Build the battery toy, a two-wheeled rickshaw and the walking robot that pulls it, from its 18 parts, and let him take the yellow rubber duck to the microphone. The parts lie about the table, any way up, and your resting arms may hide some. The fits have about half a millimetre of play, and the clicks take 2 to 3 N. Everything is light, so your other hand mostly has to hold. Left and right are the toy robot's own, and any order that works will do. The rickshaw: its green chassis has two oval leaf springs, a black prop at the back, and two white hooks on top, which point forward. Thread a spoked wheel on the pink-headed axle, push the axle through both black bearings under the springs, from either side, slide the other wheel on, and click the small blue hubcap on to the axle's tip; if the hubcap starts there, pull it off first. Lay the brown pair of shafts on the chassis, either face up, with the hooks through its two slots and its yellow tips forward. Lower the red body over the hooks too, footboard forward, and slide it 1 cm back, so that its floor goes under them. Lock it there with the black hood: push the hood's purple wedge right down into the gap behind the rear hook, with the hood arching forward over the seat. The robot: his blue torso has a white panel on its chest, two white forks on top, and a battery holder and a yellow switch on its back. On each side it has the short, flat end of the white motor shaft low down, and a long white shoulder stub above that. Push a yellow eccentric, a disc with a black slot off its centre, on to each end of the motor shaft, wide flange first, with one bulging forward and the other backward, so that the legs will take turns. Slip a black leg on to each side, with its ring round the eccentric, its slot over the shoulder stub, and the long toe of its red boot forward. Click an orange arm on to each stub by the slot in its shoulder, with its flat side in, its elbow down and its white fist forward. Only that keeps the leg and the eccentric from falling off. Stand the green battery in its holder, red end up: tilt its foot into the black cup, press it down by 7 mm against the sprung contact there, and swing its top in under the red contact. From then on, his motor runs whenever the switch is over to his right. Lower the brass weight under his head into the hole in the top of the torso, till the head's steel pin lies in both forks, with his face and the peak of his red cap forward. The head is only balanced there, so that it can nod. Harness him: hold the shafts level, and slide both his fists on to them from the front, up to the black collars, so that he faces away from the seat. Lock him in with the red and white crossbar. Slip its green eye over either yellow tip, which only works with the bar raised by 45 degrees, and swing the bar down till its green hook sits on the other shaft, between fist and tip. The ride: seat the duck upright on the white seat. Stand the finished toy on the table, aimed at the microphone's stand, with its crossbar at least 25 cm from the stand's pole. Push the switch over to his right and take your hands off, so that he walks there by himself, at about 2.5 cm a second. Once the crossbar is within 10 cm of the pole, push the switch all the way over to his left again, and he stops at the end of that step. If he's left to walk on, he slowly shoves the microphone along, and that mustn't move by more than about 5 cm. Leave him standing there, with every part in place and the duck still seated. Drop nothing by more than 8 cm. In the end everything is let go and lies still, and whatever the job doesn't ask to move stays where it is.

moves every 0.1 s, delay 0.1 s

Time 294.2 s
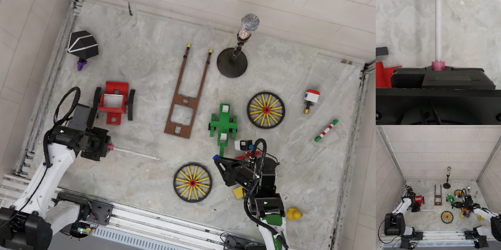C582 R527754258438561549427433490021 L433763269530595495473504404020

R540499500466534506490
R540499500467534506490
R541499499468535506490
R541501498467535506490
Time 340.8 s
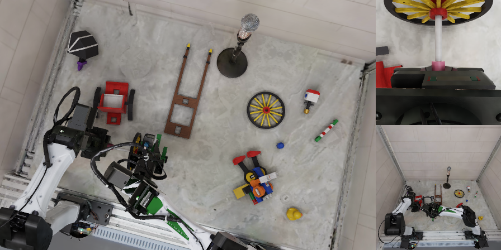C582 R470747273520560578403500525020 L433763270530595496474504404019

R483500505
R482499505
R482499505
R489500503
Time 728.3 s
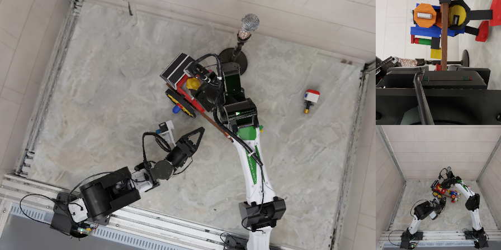C582 R505731314450573547432502426048 L512754282571498570499600504029

R499499506
R499498504
R500497503
R500497502
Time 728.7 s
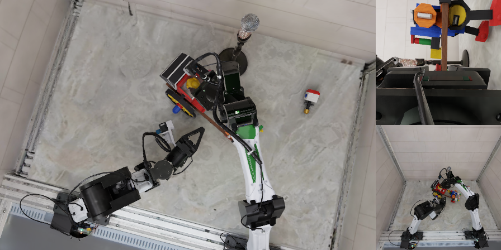C582 R505732315450573547432502426048 L512754282571498570499600504029

R500498502
R500498501
R500498501
R500498501 L488495491502502509500
L477489481504505518500
R504487489507499495485 L463480470507509528500
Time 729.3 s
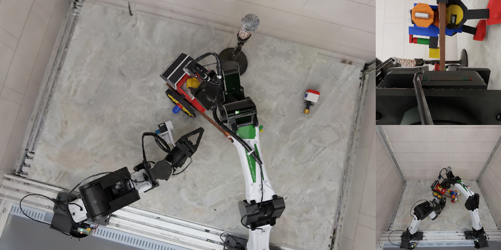C582 R505732316450572548432502426048 L510755281572502570494600504029

R508476477512498489485 L460470463509513532500
R513466463520498481487 L458476458510517537500
R514446458530497476495 L456491456509519543500
R513450465537497473500 L453505453507521548500
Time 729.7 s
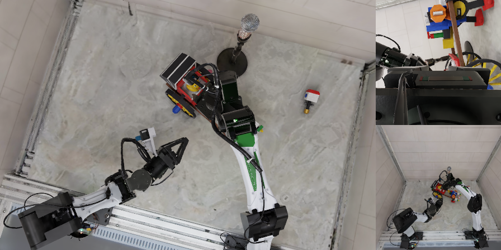C582 R506733307458576550434512426030 L496739271576511564473595516029

R513466476539497471500 L450514451506523551500
R513492488538500469500 L447518449504525552500
R513511495537503468500 L445515449504526551500
R512514496537506468500 L445511449503527548500
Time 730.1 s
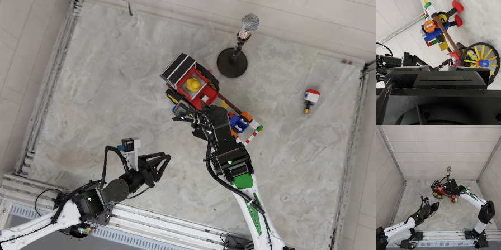C582 R507730294474566570448551432029 L482731258579533551446578532029

R512506496540508469500 L443511450502527545500
R513496496542512470500 L447513454500525540500
R514490496544515472500 L451512459499523535500
R515491493542520474500 L459511466499519527500
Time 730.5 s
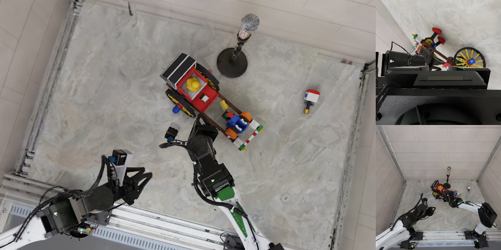C582 R507747288494551586472582450029 L468727246573559536432554549029

R517499490540525475500 L466507472499516521500
R519509485534529478500 L477506481499511513500
R521511480530533481500 L486503487499507508500
R525500486525531488500 L492500492500505504500
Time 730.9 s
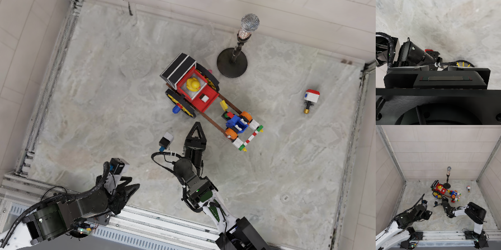C582 R506759285518520596494598481029 L460728240564572526430541558029

R528491493521528494500 L495497495500503502500
R528479504516521500500 L497495497
R525475511512514504500 L498494497
R521480508507509503500 L499494497
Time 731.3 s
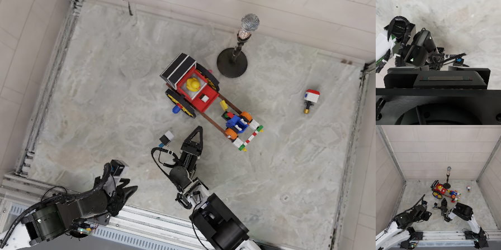C582 R509763284538502593503600497029 L459729238562574524430540559029

R515488504504506502500 L499494498
R509493499502504500500 L499494498
R507494499502503500500 L499493498
R506494498502503500500 L499493498
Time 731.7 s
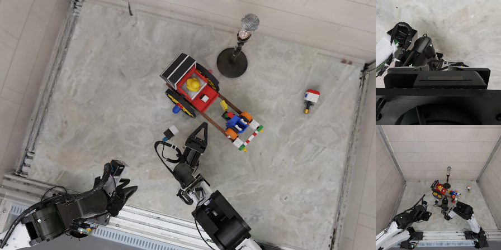C582 R512760287542499591501600501029 L459730238562574524430540559029

R506495498 L499493498
R506496498 L499494498
R506497499 L499494498
R506498498 L500494498
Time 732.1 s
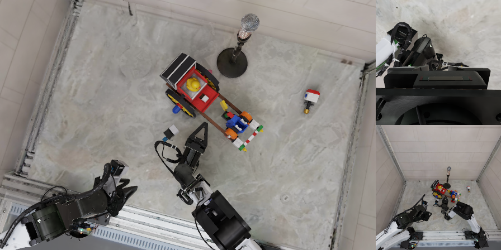C582 R513759287542498591501600502029 L459729238562574524430540559029

R504498499 L499494498
R504499499 L499494498
R504499499 L499494498
R503499499 L499494499
R503499499 L499494499
R504499499 L500494499
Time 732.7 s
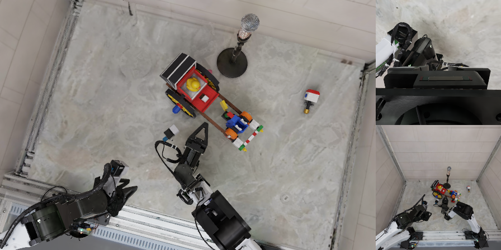C582 R513759287543498590501600502029 L459729238562574524430540559029

R504499499 L500495498
R503499499 L500495498
R503499499 L499496499
R503499499 L499496499
R504499499 L499496499
R504499499 L499496499
R503500499 L499496499
R502500499 L500496499
R502500499 L500496499
R503500499 L500496499
R505499505 L500496499
R506499509 L499496499
R506499511 L499497499
R506501510 L499497499
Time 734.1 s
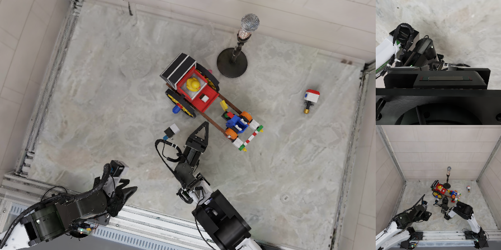C582 R514758288544497590500600503029 L459729238563574524430540560029

R504502508 L500497500
R503503508497499498500 L500497500
R502503507497499498500 L500497500
R503503509 L500497499
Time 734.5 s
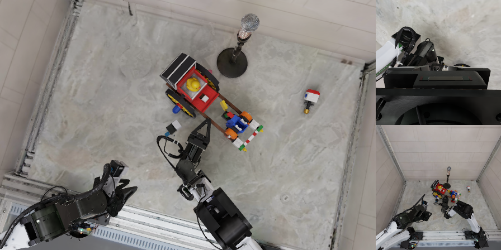C582 R515758290546497589500600503029 L459729238563574524430540560029

R503502509 L500497499
R503502508 L500497499
R502503505 L500497500
R501504503 L500497500
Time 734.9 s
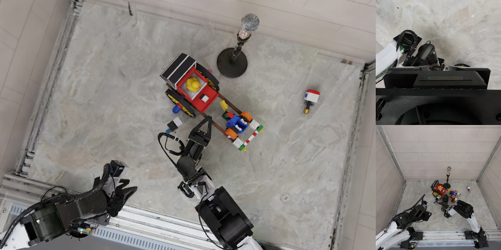C582 R516758292546497589501600503029 L459729238563574524430540560029

R500504502 L500497500
R500504502 L500497499
R501503502 L500497499
R501502501 L500497499
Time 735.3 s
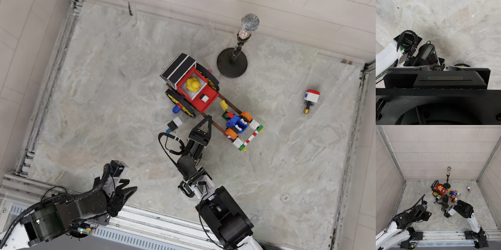C582 R516758293545498589502600502029 L459729238563574524430540560029

L499498500
L499498500
hold
hold
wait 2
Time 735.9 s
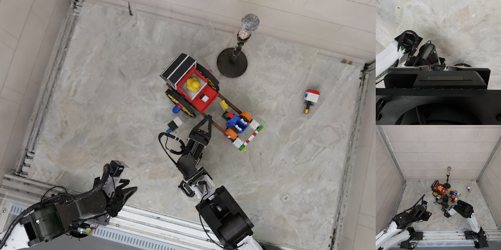C582 R516759293545498589502600501029 L459728238563574524431540560029

hold
hold
hold
hold
R500500500500500500472
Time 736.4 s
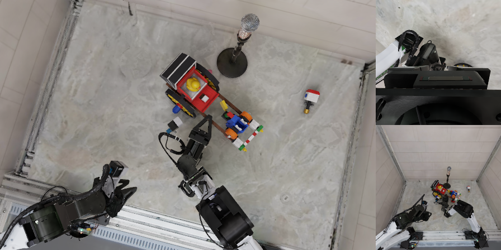C582 R516759293545498589502600501029 L458728238563574524431540560029

R500500500500500500472
R500500500500500500489
R500500500500500500492
R500500500500500500492
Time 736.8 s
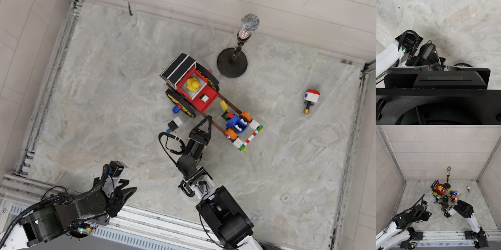C582 R516759293545498589501600502010 L458728238563574524431540560029

R500500500500500500492
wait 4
R500494500
R500488500
R500482500
R500477500
R499472500
R498468500501499500492
R488465500503494501492
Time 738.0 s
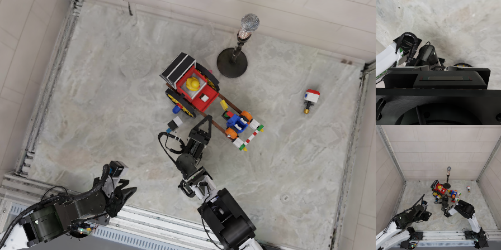C582 R516757293545500589503600498010 L458728238563574524431540560029

R478463500504490502492
R468462501506485504492
R462461501506483504492
R454460500507480505492
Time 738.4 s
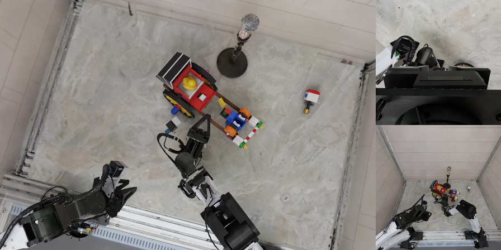C582 R514756293540503592506600494010 L458728238563574524431540560029

R449458500508478506492
R448456500509478506492
R448454501509478507492
R449452501509478507492
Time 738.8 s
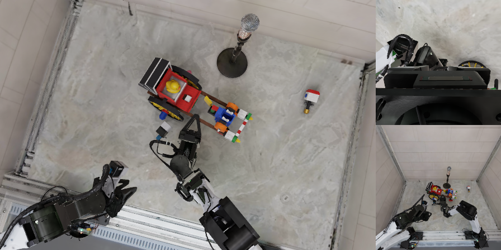C582 R504755293524505597507600493010 L458728238563574524431540560029

R449450501509478507492
R449449500510478508492
R448449499510478508492
R448449498510478509492
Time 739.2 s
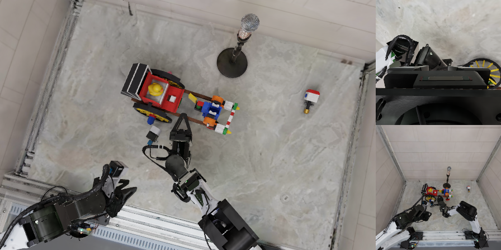C582 R494755294507507599508599492010 L458728238563574524431540560029

R448450498511478509492
R448451498511478509492
R448452498511478510492
R448455498511479510492
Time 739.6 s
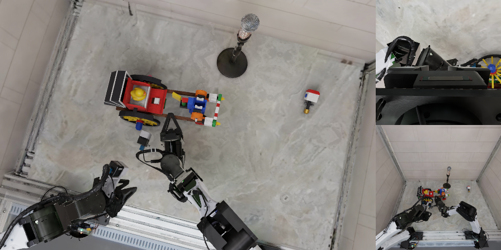C582 R483754293489510599509599491010 L458728238563574524431540560029

R448458499512479511492
R449460499512479511492
R449462498512479511492
R449464496511479510492
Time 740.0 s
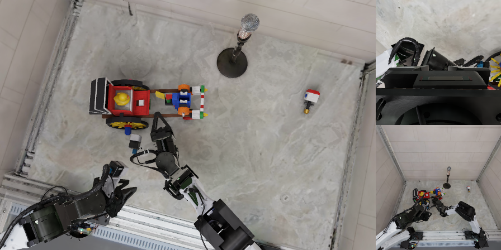C582 R472754294473510596508599491010 L458728238563574524431540560029

R448466495511478510492
R447467494511478509492
R446469493510477509492
R448470491510478508492
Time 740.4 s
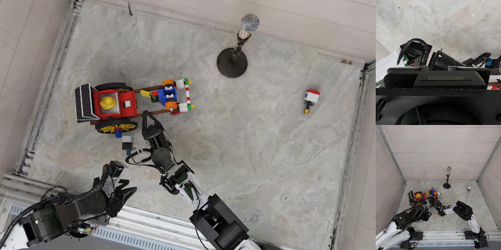C582 R462755295458509590506600493010 L458728238563574524431540560029

R452470490509479508492
R458471490509482507492
R464474490509485507492
R470476490508487506492
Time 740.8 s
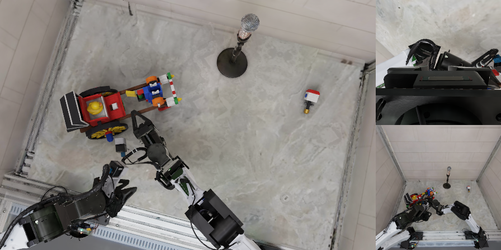C582 R453756295445507583504600494010 L458728238563574524431540560029

R475478491508489506492
R479478491508491506492
R481481491508492505492
R484483491507494505492
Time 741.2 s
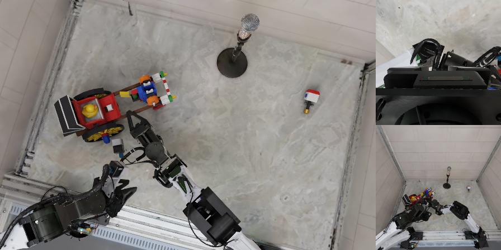C582 R450757295440505580503600495010 L458728238563574524431540560029

R485485492507494505492
R486487492507495504492
R486486492506495504492
R487485493506496503492
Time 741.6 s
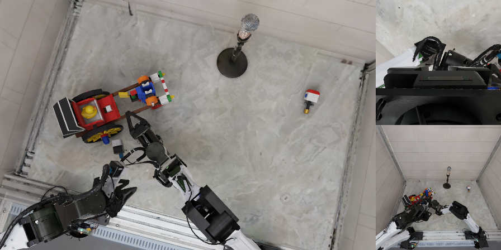C582 R449757295439503579501600497010 L458728238563574524431540560029

R488485493505496503492
R488485493505496503492
R488485493505496503492
R488485493505496503492
R488485493505496503492
R489485493505496503492
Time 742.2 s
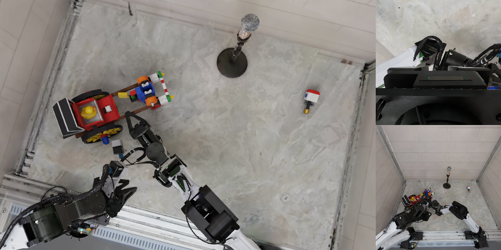C582 R448758295438503579501600497010 L458728238563574524431540560029

R491485495505497503492
R494485497505498502492
R497485499504499502492
R498485499504499503492
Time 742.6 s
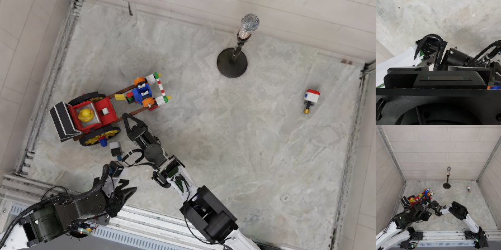C582 R446758293436502577501600498010 L458728238563574524431540560029

R499485500504499503492
R499485500504499503492
R499485500504499503492
R499485500504499503492
R499485500504499503492
R499485500504500503492
R499486500504500503492
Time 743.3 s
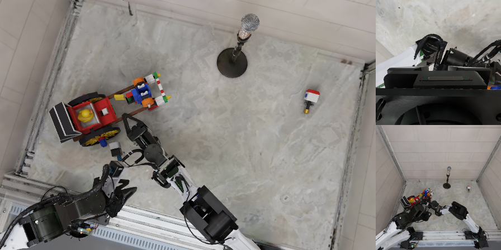C582 R446758293436502577501600498010 L458728238563574524431540560029

R500486501503500503492
R500486501503501503492
R500486501503501503492
R500487501503501503492
R500487501503501503492
R500486501503501503492
R500486501503501503492
R500487501503501503492
R500487501503501503492
R500486501503501503492
R500487501503501503492
R500487501503501503492
R500487501503501503492
R500486501503501503492
R500486501503501503492
R500487501503501503492
R500487501503501503492
R501487501503501503492
R500487501503501503492
R500487501503501503492
R500489501502501503492
R500492501502501503492
R500494501502501503492
R500496501
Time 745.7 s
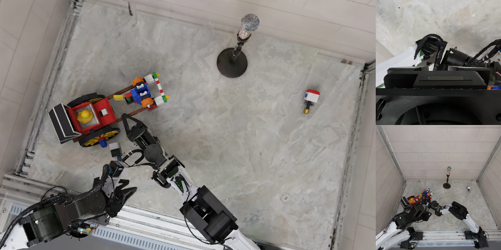C582 R446758293435502576502600499010 L458728238563574524431540561029

R499499501501500502492
R500500501
R500502501
R500504502500501500492
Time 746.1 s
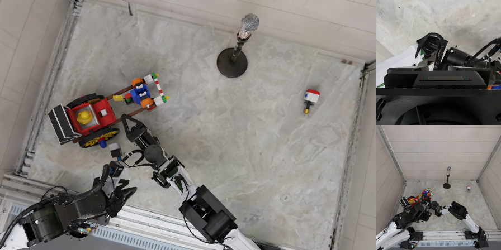C582 R445758292435501576501600500010 L458728238563574524431540561029

R500506502
R500508502
R501510502
R502512502498501498492
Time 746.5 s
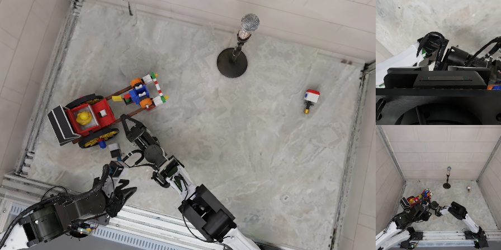C582 R445758292434500575500600501010 L458728238563574524431540561029

R502514502498502498492
R503516502497502497492
R503516502497502497492
R503516502497502497492
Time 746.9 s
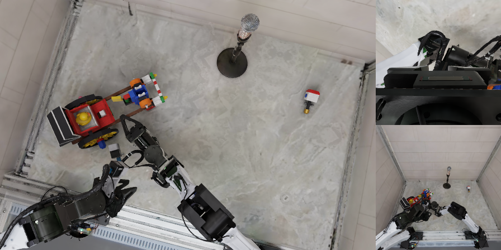C582 R444758292434499575500600501010 L458728238563574524431540561029

R503516502497502497492
R503516502497502497492
R503515502497502497492
R504516502497502497492
R504515502497502497492
R504515502497502497492
R504515502497502497492
R504515502497502497492
R504515502497502497492
R504516502497502497492
R504515502497502497492
R503515502497502497492
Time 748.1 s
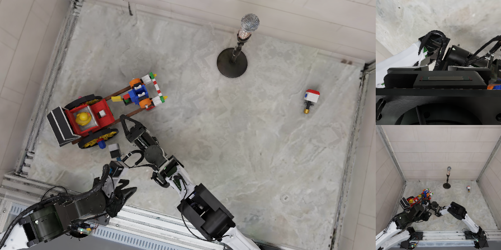C582 R444758292433498575499600502010 L458728238563574524431540561029

R503515502496502497492
R504515502496502497492
R504515502496502497492
R504515502496502497492
R503515502496502496492
R504515502496502497492
R504515502496502497492
R503515502496502497492
R503515502496502497492
R503515502496502497492
R503515502496502497492
R503515502496502497492
R503515502496502497492
R502509501498501498514
R501503500499500499500
R502501499500500500513
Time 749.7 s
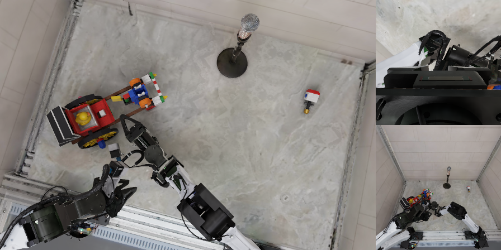C582 R444759292434498575499600502016 L458728238563574524431540561029

R502499497
R505499494500500500508
R508499491500500500507
R512500487
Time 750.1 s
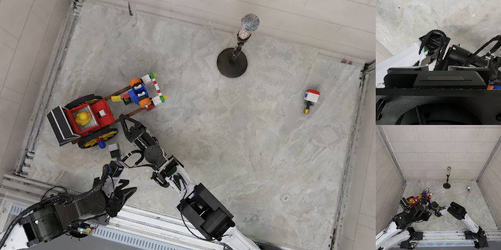C582 R444759292434498575499600502028 L458728238563574524431540561029

R513496486
R512492487
R511491488
R508491491
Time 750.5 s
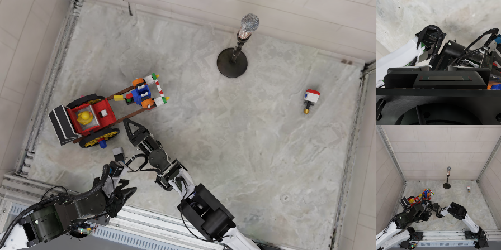C582 R447761289434498575499600502030 L458728238563574524431540561029

R507491491
R508489491
R508485491
R508481492
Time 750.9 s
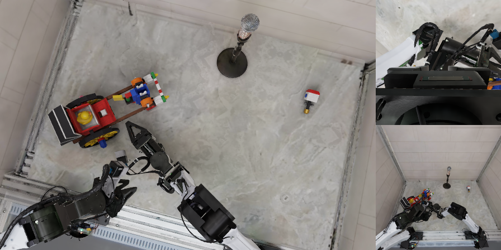C582 R449764287433501575501600500030 L458728238563574524431540561029

R506476494503500503500
R505475496503500503500
R504476497503500503500
R503477497503500503500
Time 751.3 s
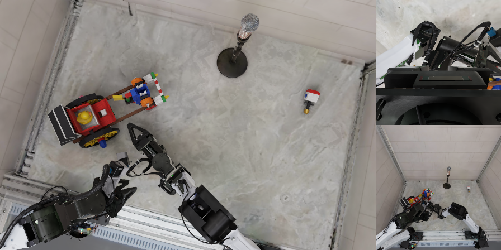C582 R450764285433502575502600499030 L458728238563574524431540561029

R503478497503500503500
R503479497503500503500
R503479497503500503500
R503480497502500502500
